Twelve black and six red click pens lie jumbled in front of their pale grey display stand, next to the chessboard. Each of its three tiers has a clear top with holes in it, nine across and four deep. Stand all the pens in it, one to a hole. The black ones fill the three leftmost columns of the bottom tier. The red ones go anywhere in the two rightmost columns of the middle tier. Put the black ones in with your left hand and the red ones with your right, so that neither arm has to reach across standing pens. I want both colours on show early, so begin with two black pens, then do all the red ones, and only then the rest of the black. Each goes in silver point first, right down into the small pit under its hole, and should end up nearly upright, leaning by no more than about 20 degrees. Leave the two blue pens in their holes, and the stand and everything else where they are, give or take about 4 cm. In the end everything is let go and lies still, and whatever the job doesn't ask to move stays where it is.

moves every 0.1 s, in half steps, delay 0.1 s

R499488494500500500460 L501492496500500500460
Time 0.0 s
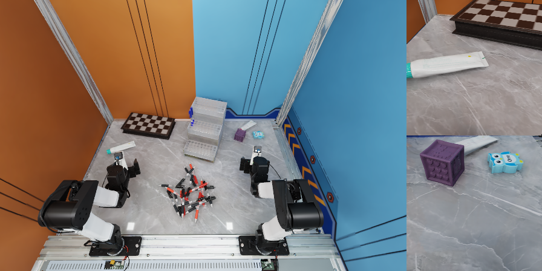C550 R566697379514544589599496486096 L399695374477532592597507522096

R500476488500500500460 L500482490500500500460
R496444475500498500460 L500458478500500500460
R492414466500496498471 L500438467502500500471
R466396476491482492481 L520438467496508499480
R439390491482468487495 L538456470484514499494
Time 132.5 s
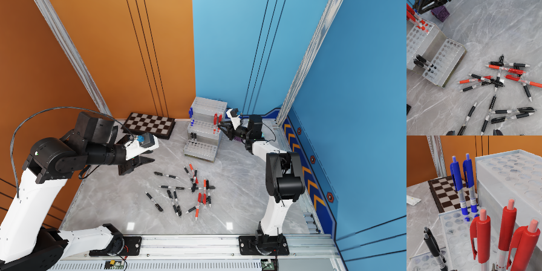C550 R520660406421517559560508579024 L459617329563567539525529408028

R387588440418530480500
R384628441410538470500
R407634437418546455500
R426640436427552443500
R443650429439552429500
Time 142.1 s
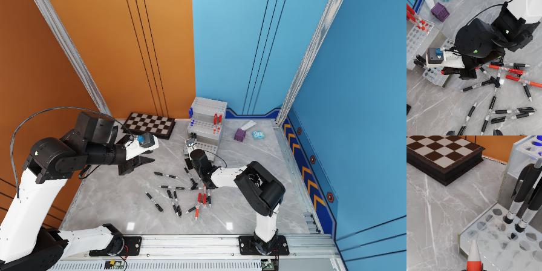C550 R485685383464541584589488544010 L459617329563567539525529408028

R637588400450430402490
R634614383437414408490
R633618377429402419504
R616596378428396445500
R596558381430392470490
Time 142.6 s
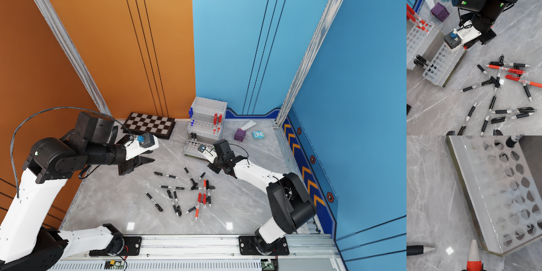C550 R513692372466578553553468579010 L459617329563567539525529408028

R546548423440402496490
R507558461446416509490
R477590490457438515504
R467604502465456514500
R476594496478472512490
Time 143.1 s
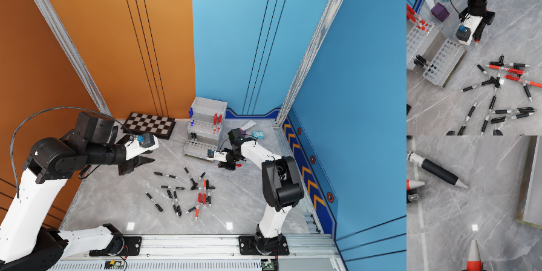C550 R521702369456589512509491599010 L459617329563567539525529408028

R487580496484484509490
R495554493490492508504
R498542489491496507500
R501536484489498506490
R502534478485498504490
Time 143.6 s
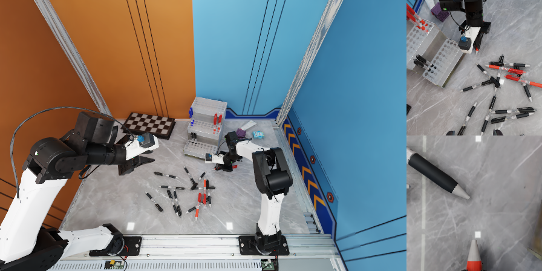C550 R518711371452588506501494600010 L459617329563567539525529408028

R502534474485498504504
R502534474483498503500
R502532474483498503490
R504532474483498503490
R504528476486498502504
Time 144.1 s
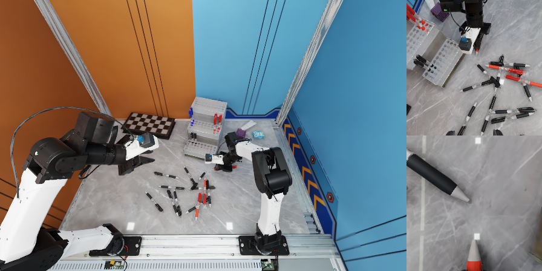C550 R517713371451587505500494600010 L459617329563567539525529408028

R505516483490500500500
R505510485492500499490
R504510487492500497490
R506510489494500497504
R506508491494500497500
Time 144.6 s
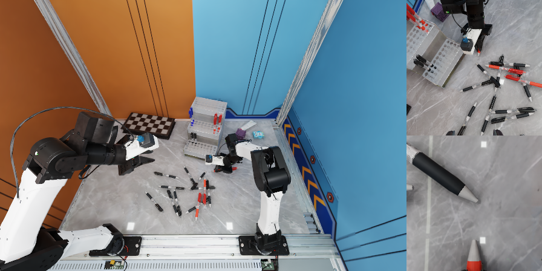C550 R517714370449586502499497600010 L459617329563567539525529408028

R506508491495500495490
R506508491497500495490
R507508493497500495504
R507508495
R507508495497502495490
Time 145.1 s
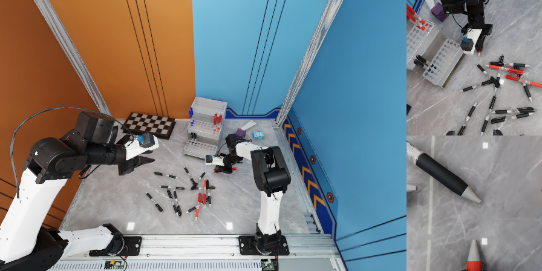C550 R517714369448586501499498600010 L459617329563567539525529408028

R505508495
R507508495499502496504
R505506495
R505506495499502496490
R505506497
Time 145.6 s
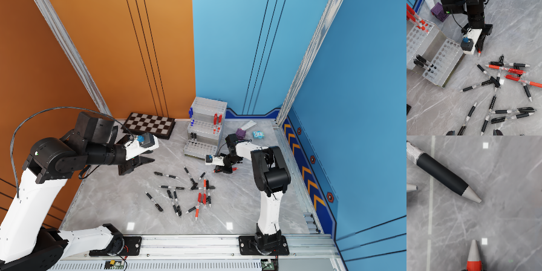C550 R517714369448586501499498600010 L459617329563567539525529408028

R507506497499500496504
R507506497
R507506497499502496490
R507506497
R507506497499502496514
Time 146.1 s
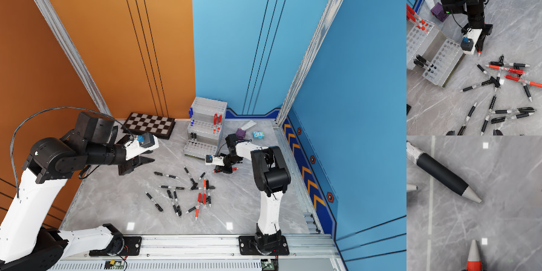C550 R517714369448586501499498600010 L459617329563567539525529408028

R507506497499502496512
R505506497498500498509
R500500500500500500500
hold
hold
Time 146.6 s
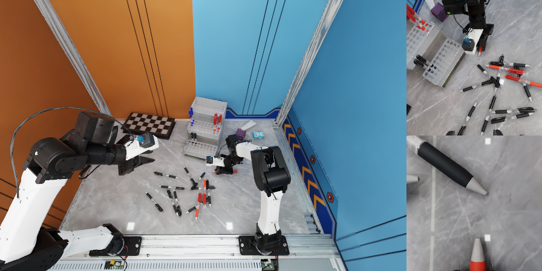C550 R518715368450587500500500600021 L459617329563567539525529408028

hold
R500486500
R500472500
R502446498496508499500
R504418501492518499500
R508406501482546497514
R507396509478570498514
R507394515476594498508
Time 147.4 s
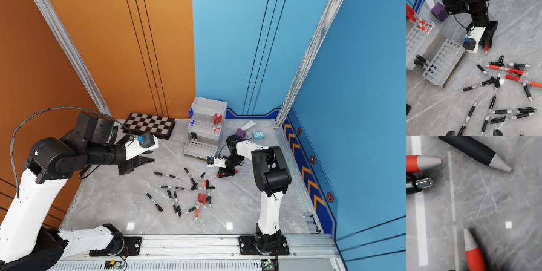C550 R522714362458590491511515598030 L459617329563567539525529408028

R509400520474608496500
R511408518472618495500
R513414517473624493500
R513418518475628494500
R513424520477630494500
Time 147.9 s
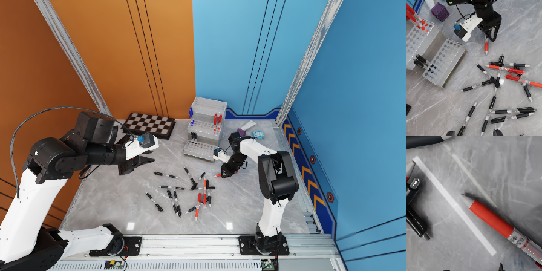C550 R528706358467594490570531565034 L459617329563567539525529408028

R511432532479632494500
R509440542481632493500
R507444554483634493500
R503442565489634492500
R505448568492636490500
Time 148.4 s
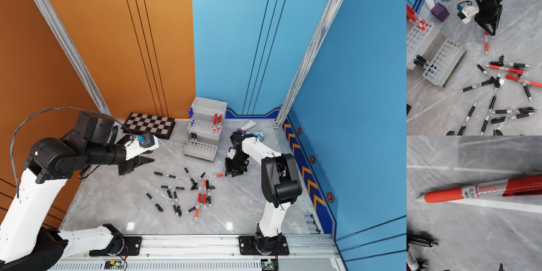C550 R533702356477597489597522490034 L459617329563567539525529408028

R505456566492636490500
R506460562492638490500
R508460562493638491500
R508462562498636489500
R509464563502632490500
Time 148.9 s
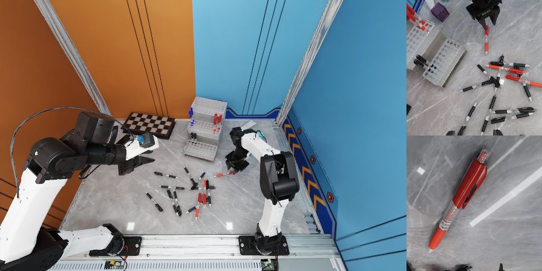C550 R537700361485598489562501422034 L459617329563567539525529408028

R505482556505608493500
R501496553511586496500
R495502550516556501500
R491504549519534505500
R488494547521518508500
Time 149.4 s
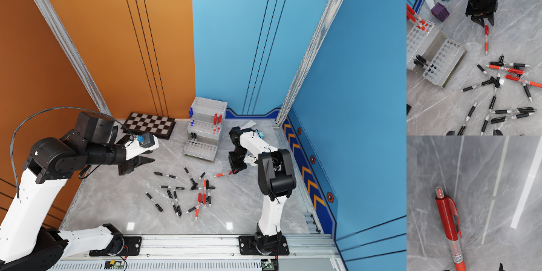C550 R539703363492599488512489401034 L459617329563567539525529408028

R486484548523510508500
R486476548523508510500
R486476546523506510500
R486474544523504510500
R486474544523504510500
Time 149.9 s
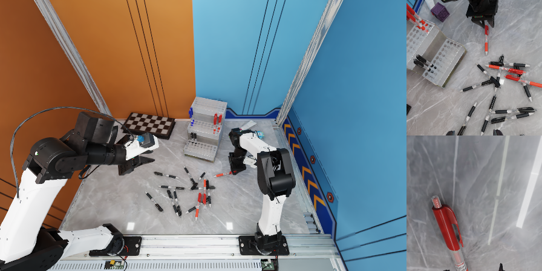C550 R539705363492599489507490401034 L459617329563567539525529408028

R487474540521502510500
R487476530517502509500
R488476522513502506500
R491476517509500506500
R494480511508500503500
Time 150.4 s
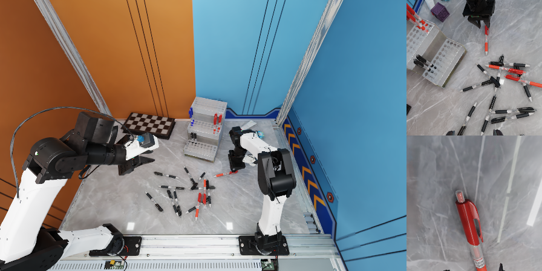C550 R538704367489599496506497400034 L459617329563567539525529408028

R497488506
hold
R501502496
R501504496
R501504496
R501504496
R501504496
R501504496
R501504496
R501504496
R503504496
R503508494496494497500
R505514493497490495500
R508526489497482493500
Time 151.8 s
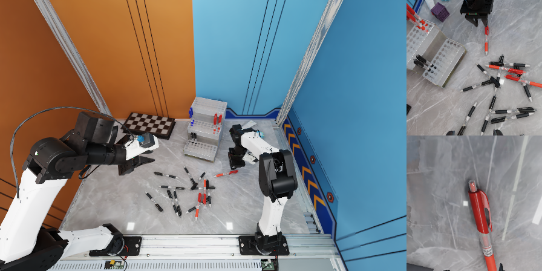C550 R538702369487599499506500400034 L459617329563567539525529408028

R513540486495474491500
R514556488497476491500
R513566494499480492500
R510570500499486494500
R507570505499490494500
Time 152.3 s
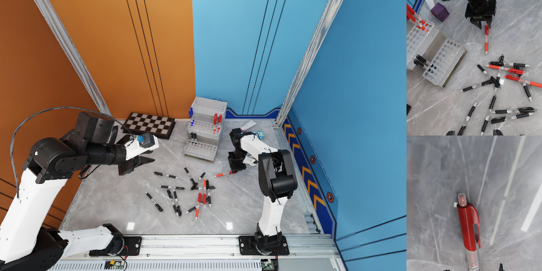C550 R539707366489599497516499401034 L459617329563567539525529408028

R505560509501494496500
R505550507501496496500
R505540505
R506534503
R506528501
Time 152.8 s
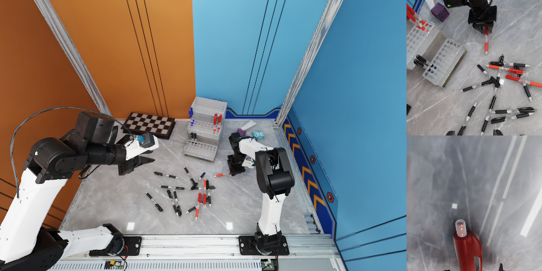C550 R539714367490599497518499402034 L459617329563567539525529408028

R506526499497496495500
R507524497497496495500
R507524497497496495500
R507522495497498495500
R505520495497498495500
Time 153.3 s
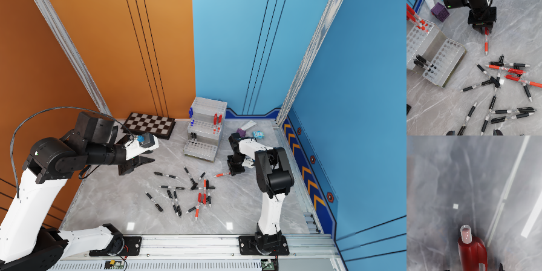C550 R539716367490599498519500402034 L459617329563567539525529408028

R505512497
R505512497
R505512497
R505512497
R505512497
R507512497
R507512497
R507512497
R505512497
R505512497
R505510497496500497472
R507510497496500497472
R505510493496500497486
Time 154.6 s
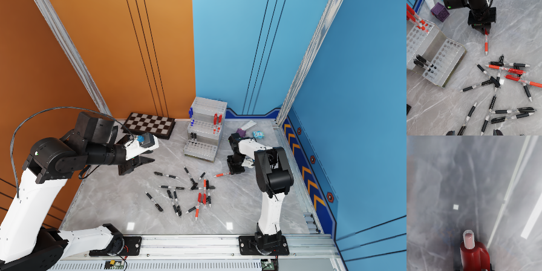C550 R539716368490600499520501402018 L459617329563567539525529408028

R504510490494500497492
R504504489494500497492
R506498489494500497492
R500474502502492502490
R492452513509484508490
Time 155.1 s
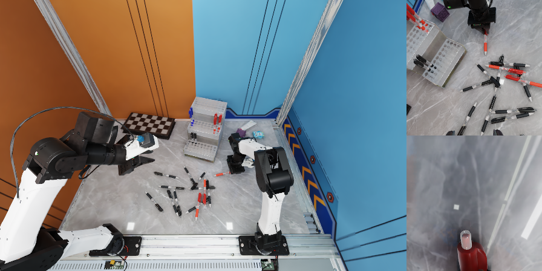C550 R539716368490600499520501402015 L459617329563567539525529408028

R471426552533462520490
R451400595561444535490
R435372627590426544490
R430348646612414548490
R429328638625406540490
